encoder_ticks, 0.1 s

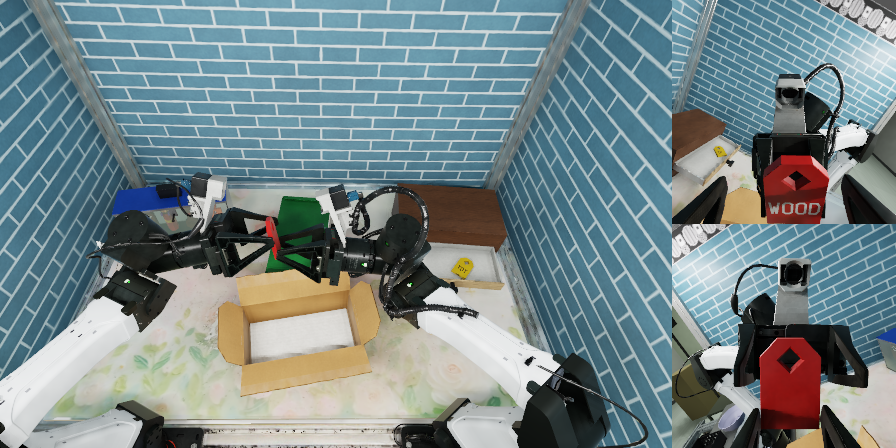R joints 37 72 55 30 -52 37, 218 20 391, 1 99 14, 89 5 -45, 39. L joints -25 64 54 27 56 -41, 235 47 412, 14 -98 16, -88 -5 47, 80. Camera -132 -48 875, 64 -2 -77, -1 -100 2
2467,2868,2677,2394,1454,2468,39,1769,2781,2657,2356,2684,1577,80

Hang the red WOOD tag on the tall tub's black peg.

2467,2868,2677,2394,1454,2468,0,1769,2782,2660,2373,2684,1573,80
